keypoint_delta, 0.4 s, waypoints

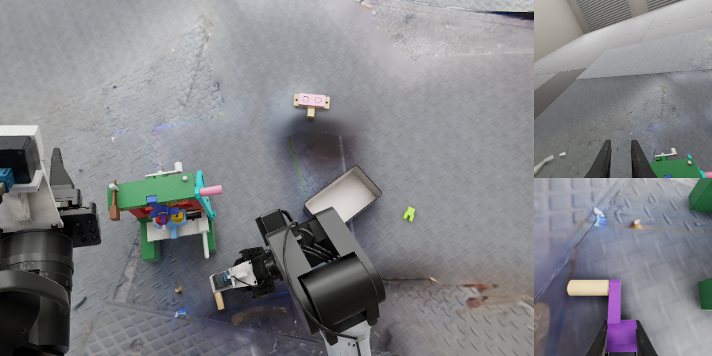R -76 860 79, -69 70 -19, -30 -3 95, 23. L -233 351 155, -26 20 94, 93 32 18, 20. Camera 875, 0 93 36, 100 0 0

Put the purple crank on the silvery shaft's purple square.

R500500500506503487497502512 L501501500503500501494497499
